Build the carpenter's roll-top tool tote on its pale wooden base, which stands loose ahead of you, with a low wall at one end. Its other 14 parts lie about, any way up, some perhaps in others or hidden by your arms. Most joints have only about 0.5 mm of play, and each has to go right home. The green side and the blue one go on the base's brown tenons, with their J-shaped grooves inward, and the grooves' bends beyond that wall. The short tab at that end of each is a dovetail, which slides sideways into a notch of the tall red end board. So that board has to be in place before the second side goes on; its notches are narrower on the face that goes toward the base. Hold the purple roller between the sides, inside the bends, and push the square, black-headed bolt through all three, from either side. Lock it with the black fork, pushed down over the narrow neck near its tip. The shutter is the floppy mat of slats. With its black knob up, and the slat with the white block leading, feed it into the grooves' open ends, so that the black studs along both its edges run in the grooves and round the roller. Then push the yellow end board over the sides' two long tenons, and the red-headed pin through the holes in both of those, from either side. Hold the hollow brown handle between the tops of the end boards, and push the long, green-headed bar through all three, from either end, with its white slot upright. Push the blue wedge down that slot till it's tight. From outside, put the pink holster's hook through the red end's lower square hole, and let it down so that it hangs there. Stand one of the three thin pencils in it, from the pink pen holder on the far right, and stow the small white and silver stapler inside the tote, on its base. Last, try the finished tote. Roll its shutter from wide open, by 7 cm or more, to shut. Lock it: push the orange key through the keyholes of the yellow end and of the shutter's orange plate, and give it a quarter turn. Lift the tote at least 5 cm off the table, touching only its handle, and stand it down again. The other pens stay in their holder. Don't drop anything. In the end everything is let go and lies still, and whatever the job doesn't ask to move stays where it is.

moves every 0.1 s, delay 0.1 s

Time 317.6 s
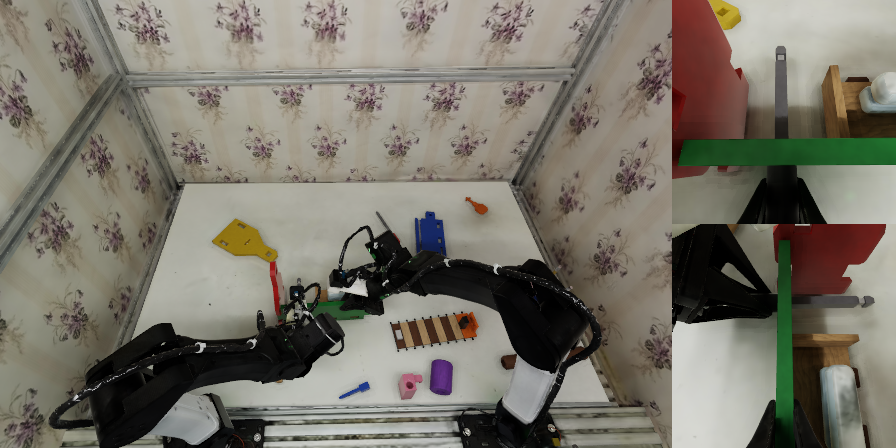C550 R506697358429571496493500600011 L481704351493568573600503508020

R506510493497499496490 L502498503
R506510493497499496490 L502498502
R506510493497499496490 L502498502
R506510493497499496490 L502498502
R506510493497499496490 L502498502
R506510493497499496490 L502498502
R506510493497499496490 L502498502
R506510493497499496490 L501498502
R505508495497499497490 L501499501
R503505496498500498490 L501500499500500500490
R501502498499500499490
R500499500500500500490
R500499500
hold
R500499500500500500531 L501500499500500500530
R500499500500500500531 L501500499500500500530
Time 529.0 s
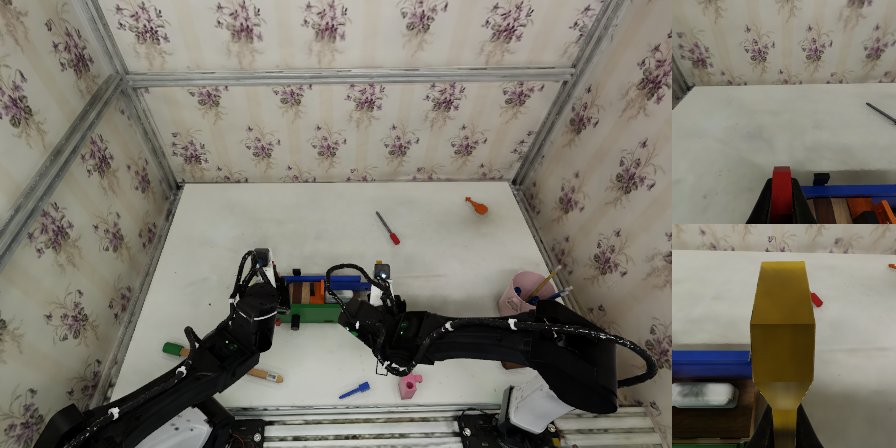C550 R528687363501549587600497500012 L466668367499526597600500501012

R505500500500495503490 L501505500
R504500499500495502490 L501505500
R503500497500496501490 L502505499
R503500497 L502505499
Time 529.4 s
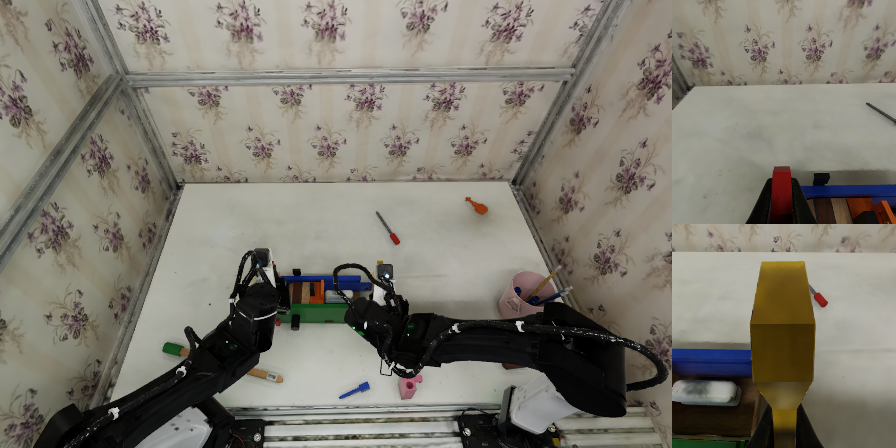C550 R528687363497549587600500503012 L466668367499526597600500501012

R503500497 L501505500
R503500497 L500505500
R503500497 L501505500
R502500497 L502506499
R500500497499499500490 L502505499
R498500497 L501506500
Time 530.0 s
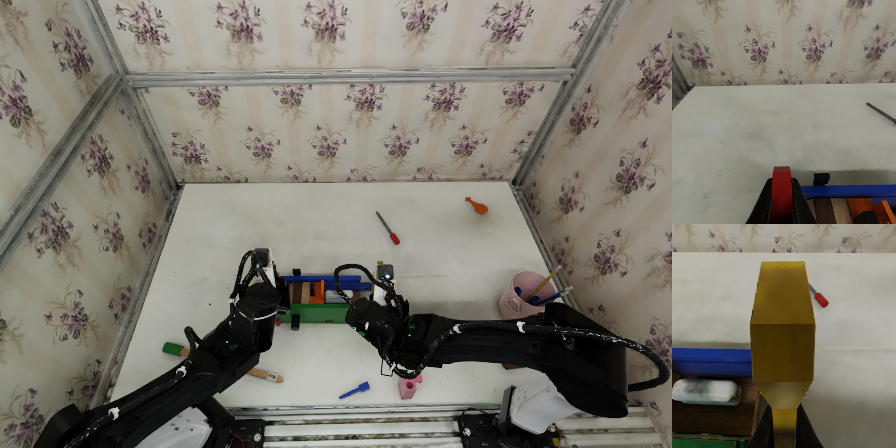C550 R528687362497549587600500504012 L466668367499526597600500501012

R497500498499501500490 L501505500
R495500499499502500490 L501505500
R494500499499503500490 L501505500
R492500500499504500490 L501506500
R490500500499504500490 L501505500
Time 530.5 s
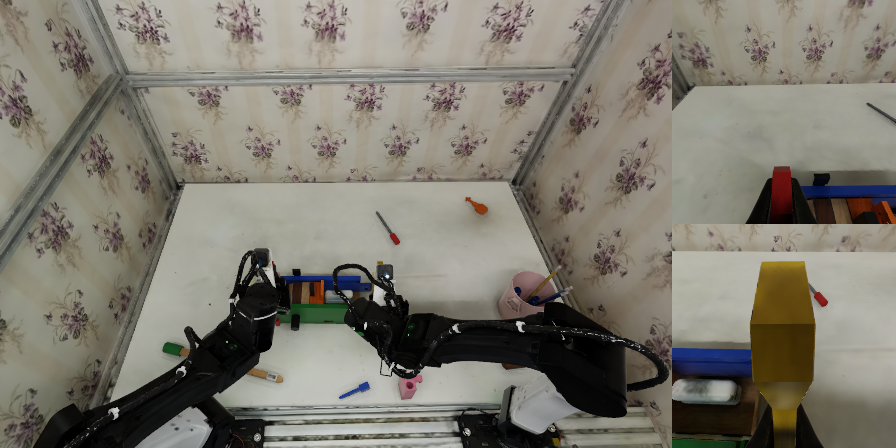C550 R528687362498549587600500503012 L466668367499526597600500501012

R490500500500503501490 L502505500
R491500500500502502490 L502505500
R492500500500502503490 L503505500
R491500500500501503490 L503505500
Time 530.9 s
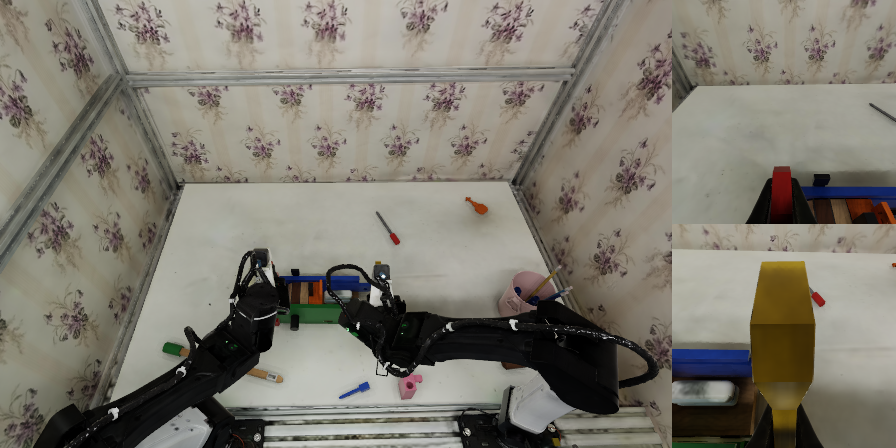C550 R527687362501549587600497500012 L466668367498526597600501502012

R491500500500501503490 L503505500
R491500500500501503490 L503505500
R491500500500501503490 L503505500
R491500500500501503490 L503505500
R491500500500501503490 L502505500
R491500500500501503490 L502505500
R491500500500501503490 L503505500
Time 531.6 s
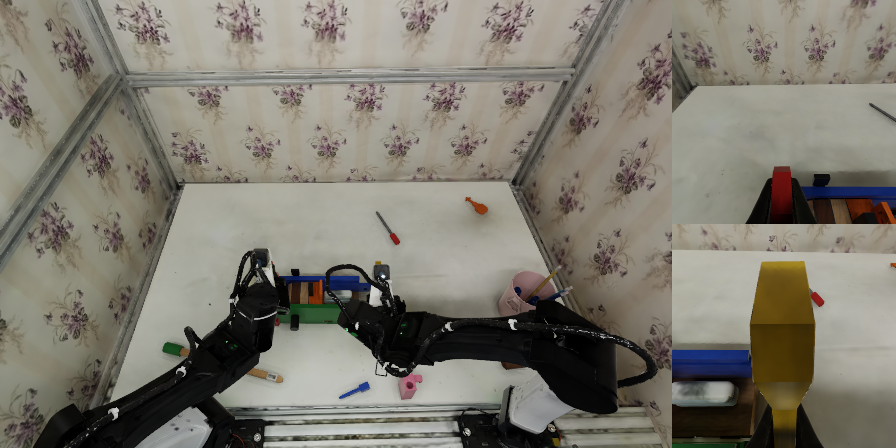C550 R527687362502549587600497500012 L466668367498526597600501502012

R491500500500500503490 L503505500
R491500500500500503490 L503505500
R491500500500500503490 L502505500
R491500500500500503490 L503505500
R492500502499500503490 L503505500
R492500504499501503490 L503505500
R492500504499500503490 L503505500
R492500505499500503490 L503505500
R492500506499500504490 L503505500
R492500506499500504490 L503505500
R492500506499500504490 L503505500
R492500506499500503490 L503505500
R492500506499500504490 L502505500
R492500506500500504490 L502505500
R496500506499500504490 L503505500
R499500506499500503490 L503505500
R502500506499500503490 L503505500
R505500506500499503490 L503505500
R505500505500499503490 L503505500498502501490
R508500504 L503505500498502501490
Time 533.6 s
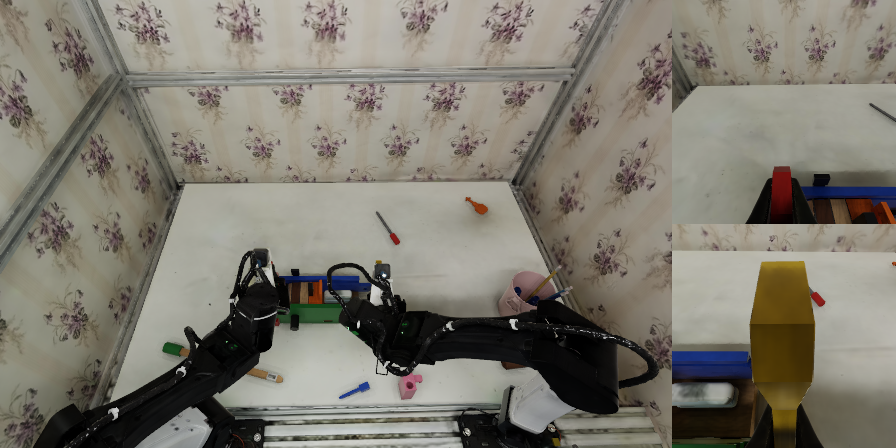C550 R527687363500549587600500501012 L466668367497526597600501502012

R510500504 L503505500
R510500504 L504505500498502501490
R510500503 L503505500498502501490
R509500503 L503505500
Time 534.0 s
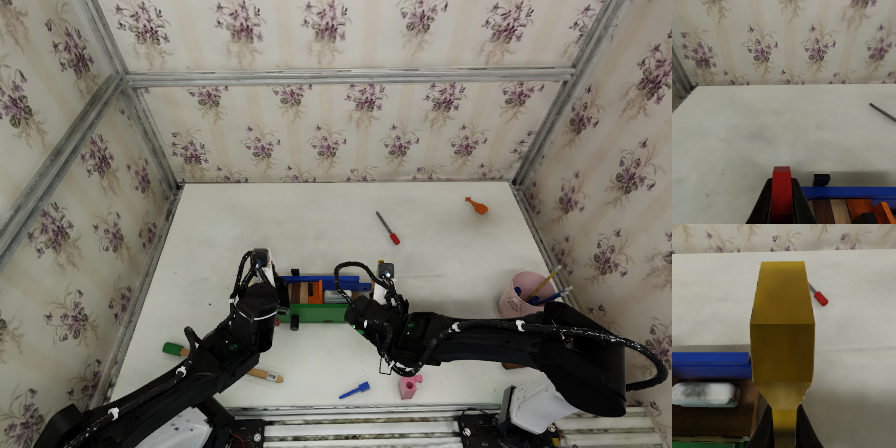C550 R528687363497550587600502502012 L466668367497526597600501502012

R509500501 L503505500
R508500499 L503505500498502501490
R508501499 L503505500
R507501498 L503505500
R507501498 L504505500498502501490
R507500498 L503505500498502501490
R507500498 L503505500
R507501498 L503505500
R507500498 L503505500498502501490
R507500498 L503505500
R507500498 L503505500
R507501499 L503505500498502501490
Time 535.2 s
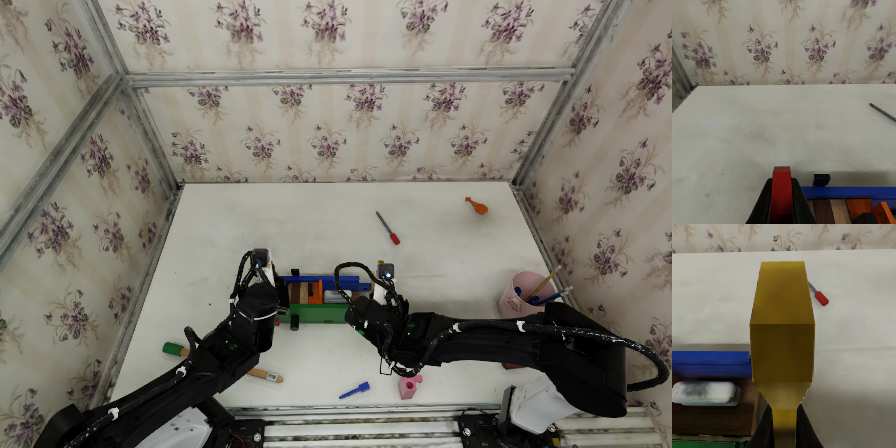C550 R528687362497550587600502502012 L466668367497526597600501503012

R507501500 L503505500
R507501500 L503505500498502501490
R506501500 L504505500498502501490
R506501501500500497490 L503505500498502501490
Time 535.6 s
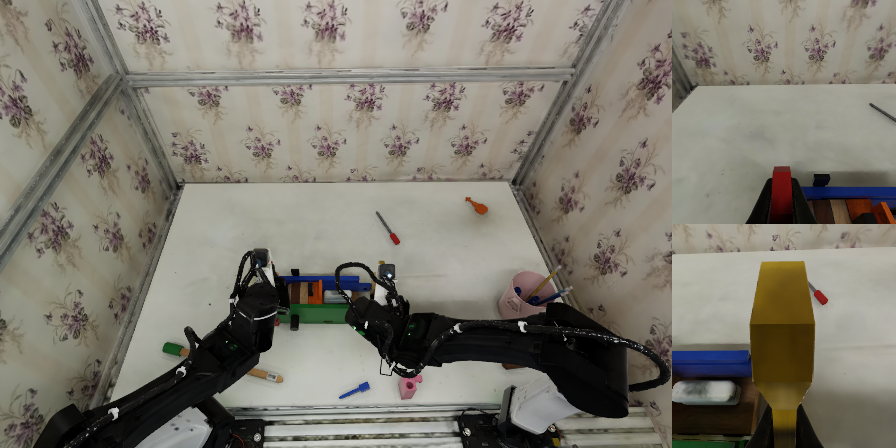C550 R528687362497550587600503502012 L466668367497526597600501503012

R506501501500500496490 L503505500498502501490
R507501502500500495490 L503505500
R507501502500500495490 L504505500498502501490
R505501502500501495490 L504505500498502501490
R503501501500501495490 L503505500
